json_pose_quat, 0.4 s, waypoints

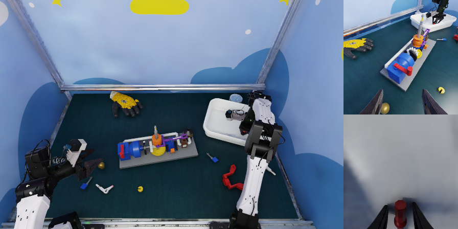R 473 -449 16, 2 4 -100, 87 -49 0, 32. L 234 236 196, 65 -65 -39, -71 -71 0, 55. Camera -125 -58 883, 64 -1 -77, -1 -100 0
{"right": {"position": [0.473, -0.449, 0.016], "rotation": [0.012, -0.864, -0.503, -0.019], "gripper": 0.032}, "left": {"position": [0.234, 0.236, 0.196], "rotation": [0.210, 0.769, -0.319, 0.513], "gripper": 0.055}}

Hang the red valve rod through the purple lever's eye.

{"right": {"position": [0.475, -0.448, 0.017], "rotation": [0.008, -0.863, -0.504, -0.021], "gripper": 0.033}, "left": {"rotation": [0.213, 0.769, -0.321, 0.509]}}
